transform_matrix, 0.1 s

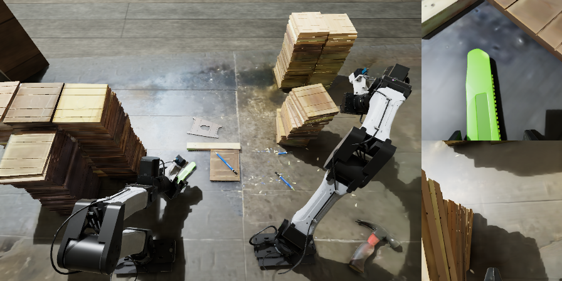R 423 -490 199, 55 7 -83, -9 -99 -14, 0. L 250 116 20, 46 -50 -73, -73 -68 1, 54. Camera -117 9 875, 53 -2 -85, -5 -100 -1
right matrix: 0.829 -0.087 0.552 0.423 -0.147 -0.987 0.065 -0.490 0.539 -0.135 -0.831 0.199; gripper: 0.000
left matrix: 0.505 -0.730 0.462 0.250 -0.527 -0.684 -0.505 0.116 0.684 0.012 -0.729 0.020; gripper: 0.054

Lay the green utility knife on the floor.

right matrix: 0.833 -0.102 0.544 0.423 -0.165 -0.984 0.069 -0.494 0.528 -0.147 -0.836 0.193
left matrix: 0.503 -0.731 0.460 0.240 -0.524 -0.682 -0.510 0.123 0.687 0.016 -0.727 0.073
